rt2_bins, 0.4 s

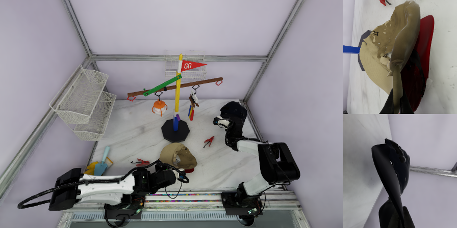R 435 -340 147, 88 -38 -30, 28 -9 95, 4. L 140 75 103, 64 -39 -66, -75 -12 -66, 6. Camera -130 74 885, 64 -2 -77, -1 -100 1

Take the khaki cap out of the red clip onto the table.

0 128 128 128 128 128 128 255 127 124 166 124 128 127 255
